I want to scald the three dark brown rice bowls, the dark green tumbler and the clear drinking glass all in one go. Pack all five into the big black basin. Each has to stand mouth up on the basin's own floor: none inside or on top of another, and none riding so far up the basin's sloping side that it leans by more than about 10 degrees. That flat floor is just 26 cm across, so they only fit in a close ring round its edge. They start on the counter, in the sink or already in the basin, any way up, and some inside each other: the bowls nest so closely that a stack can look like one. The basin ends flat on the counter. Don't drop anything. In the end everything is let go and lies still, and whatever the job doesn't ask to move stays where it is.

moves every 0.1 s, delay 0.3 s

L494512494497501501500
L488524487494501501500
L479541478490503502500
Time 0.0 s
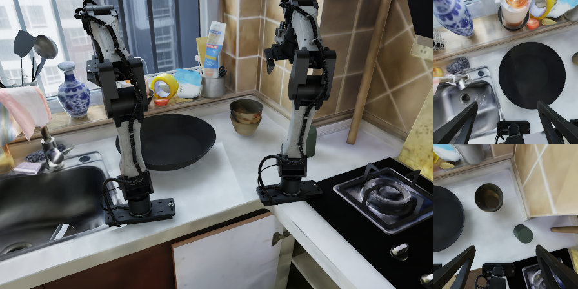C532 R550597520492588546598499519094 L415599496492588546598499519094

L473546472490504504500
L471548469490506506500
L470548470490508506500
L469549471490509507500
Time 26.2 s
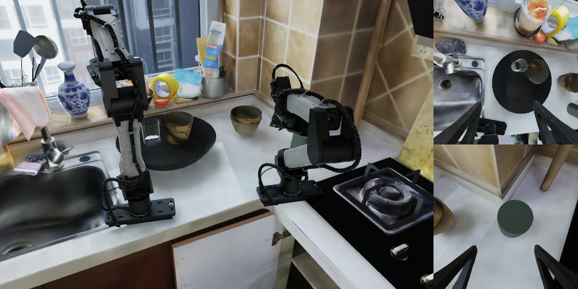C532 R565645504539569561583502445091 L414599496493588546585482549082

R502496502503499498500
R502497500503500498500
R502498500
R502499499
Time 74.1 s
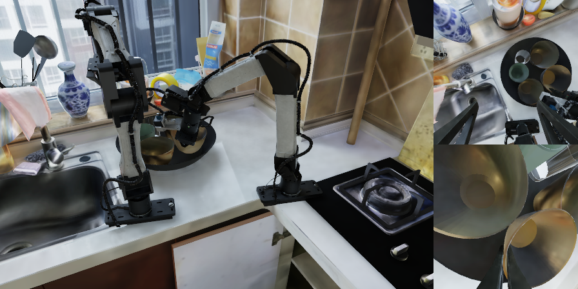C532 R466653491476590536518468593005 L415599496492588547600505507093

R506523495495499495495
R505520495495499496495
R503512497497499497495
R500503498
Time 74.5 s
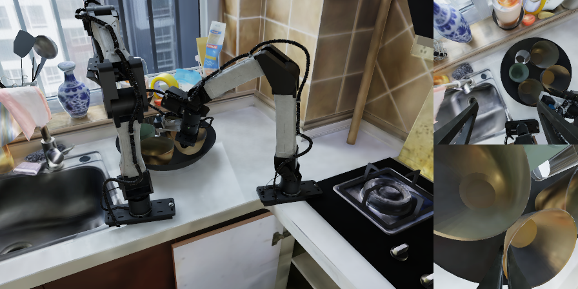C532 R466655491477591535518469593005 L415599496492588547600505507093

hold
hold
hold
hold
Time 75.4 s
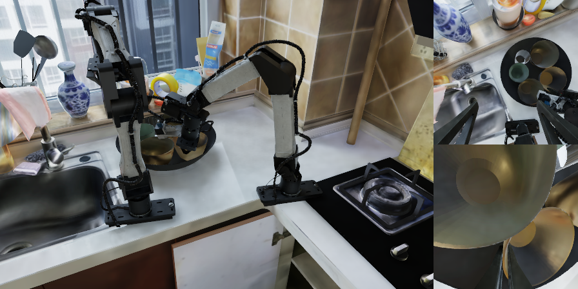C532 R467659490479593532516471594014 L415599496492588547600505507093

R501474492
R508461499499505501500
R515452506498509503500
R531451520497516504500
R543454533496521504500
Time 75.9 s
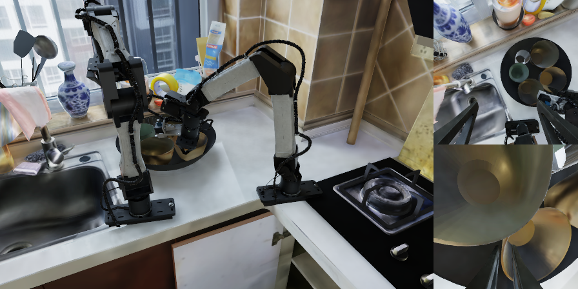C532 R467657490479593532516471594020 L415599496492588547600505507093

R551459540494523504521
R551462539493522504521
R549462535493520505532
R548462532493518506522
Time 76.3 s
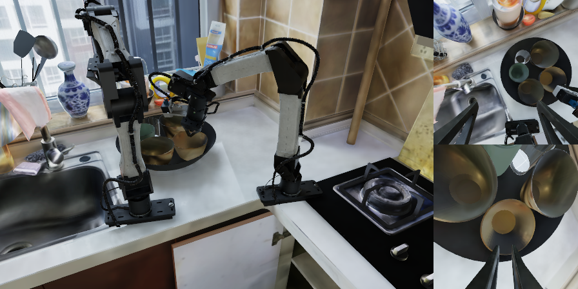C532 R474643499479591536531472591025 L415599496492588547600505507093

R548462530494517506531
R547462529494516507521
R539467522495513506522
R532473516495510505512
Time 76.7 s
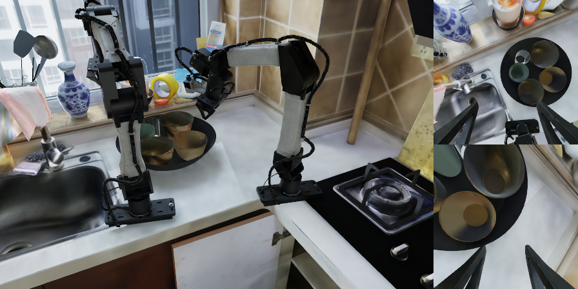C532 R490632516484591538554476581066 L415599496492588547600505507093

R517485503495504504506
R507493495494500502500
R500500491494498501500
R498499491495498501500
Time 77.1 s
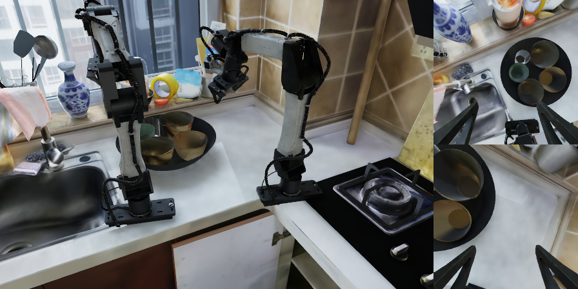C532 R503622527486590540569480570093 L415599496492588547600505507093

R498499494496499502500
R498499494497499502500
R498499496
R499500497
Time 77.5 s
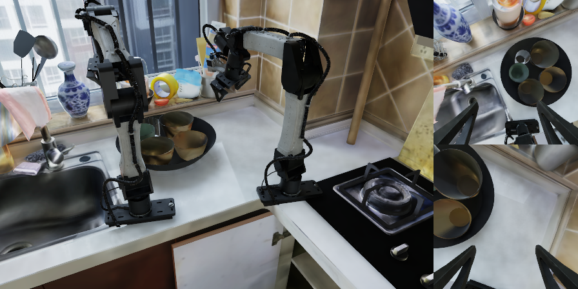C532 R504621526485591538569482570093 L415599496492588547600505507093

hold
hold
hold
hold
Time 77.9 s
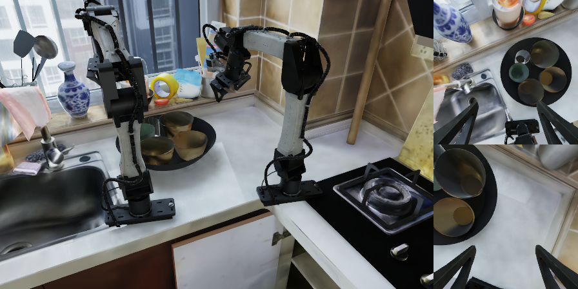C532 R503621525484592536569485571093 L415599496492588547600505507093

hold
hold
hold
hold
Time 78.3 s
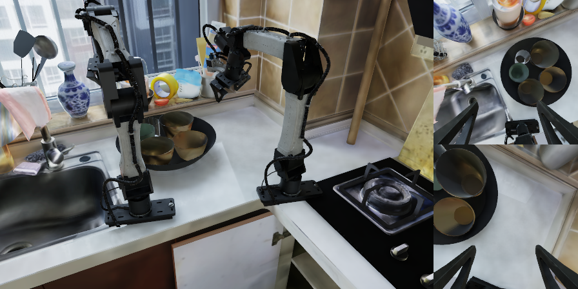C532 R503621525483592536569485571093 L415599496492588547600505507093

hold
hold
hold
hold
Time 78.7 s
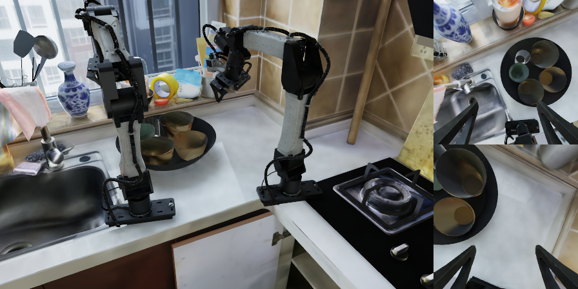C532 R503621525483592536569485571093 L415599496492588547600505507093

hold
hold
hold
hold
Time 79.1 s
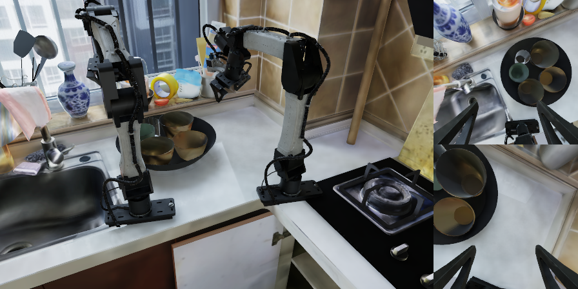C532 R503621525483592536569485571093 L415599496492588547600505507093

done
